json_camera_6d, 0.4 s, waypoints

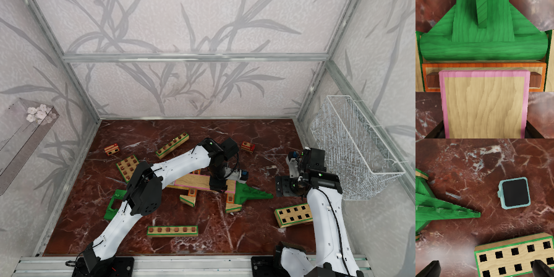R 292 175 771, 1 26 97, 100 -1 -1, 82. L 63 193 895, 23 65 73, -14 76 -63, 63. Camera 876, -1 -64 -77
{"right": {"position": [0.292, 0.175, 0.771], "rotation": [-0.005, -0.965, 0.261, 1.000, -0.007, -0.006], "gripper": 0.082}, "left": {"position": [0.063, 0.193, 0.895], "rotation": [0.961, -0.043, -0.272, -0.145, 0.762, -0.632], "gripper": 0.063}}

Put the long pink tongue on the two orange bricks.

{"right": {"position": [0.292, 0.176, 0.771], "rotation": [-0.004, -0.965, 0.264, 1.000, -0.006, -0.006], "gripper": 0.082}, "left": {"position": [0.063, 0.192, 0.895], "rotation": [0.963, -0.060, -0.264, -0.126, 0.764, -0.632], "gripper": 0.022}}
